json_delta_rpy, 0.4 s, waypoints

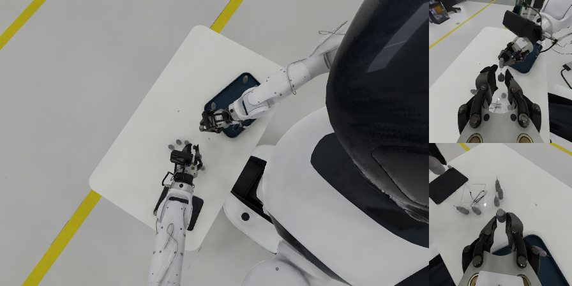R 370 -25 122, 54 65 -53, 77 -64 0, 19. L 342 75 209, 34 -89 -30, -93 -36 0, 14. Camera 212 137 972, 10 -15 -98, -84 -54 0

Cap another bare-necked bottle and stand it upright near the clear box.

{"right": {"position": {"x": 2.6, "y": 4.1, "z": 1.4}, "rotation": {"roll": 0.0, "pitch": -0.1, "yaw": 0.7}, "grip": 0.00}, "left": {"position": {"x": 21.8, "y": -49.4, "z": -14.8}, "rotation": {"roll": -11.7, "pitch": -4.3, "yaw": -2.4}, "grip": 0.00}}
